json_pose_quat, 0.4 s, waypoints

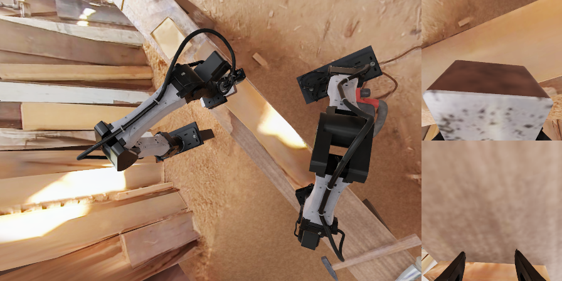R -312 -123 15, 4 -3 -100, -6 100 -3, 54. L 107 52 90, 0 4 -100, -100 -3 0, 62. Camera -65 -190 898, 3 38 -93, -35 -86 -36
{"right": {"position": [-0.312, -0.123, 0.015], "rotation": [0.019, -0.029, 0.999, -0.015], "gripper": 0.054}, "left": {"position": [0.107, 0.052, 0.090], "rotation": [0.015, -0.718, 0.696, 0.015], "gripper": 0.062}}

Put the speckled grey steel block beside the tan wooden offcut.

{"right": {"position": [-0.283, -0.112, 0.017], "rotation": [0.027, -0.028, 0.999, -0.005], "gripper": 0.055}, "left": {"position": [0.155, 0.071, 0.101], "rotation": [0.003, -0.749, 0.663, -0.008], "gripper": 0.021}}
